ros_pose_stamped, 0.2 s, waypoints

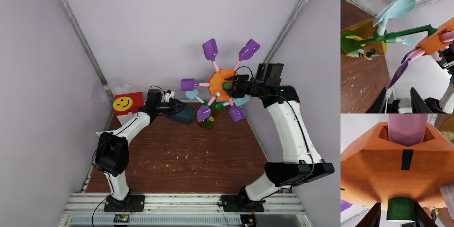R 465 -223 415, 80 40 -45, -49 0 -87, 42. L 434 -10 282, 20 -96 -19, -16 -22 96, 36. Camera -49 63 800, 64 1 -77, 0 -100 -1
right_pose: {position: {x: 0.4647, y: -0.2230, z: 0.4147}, orientation: {x: -0.670, y: 0.524, z: -0.224, w: 0.475}}
right_gripper: {position: 0.0419}
left_pose: {position: {x: 0.4336, y: -0.0103, z: 0.2822}, orientation: {x: 0.770, y: 0.000, z: 0.130, w: 0.625}}
left_gripper: {position: 0.0363}

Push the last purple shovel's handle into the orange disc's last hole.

right_pose: {position: {x: 0.4621, y: -0.2231, z: 0.4148}, orientation: {x: -0.674, y: 0.523, z: -0.219, w: 0.474}}
right_gripper: {position: 0.0470}
left_pose: {position: {x: 0.4336, y: -0.0103, z: 0.2822}, orientation: {x: 0.770, y: 0.000, z: 0.131, w: 0.625}}
left_gripper: {position: 0.0369}
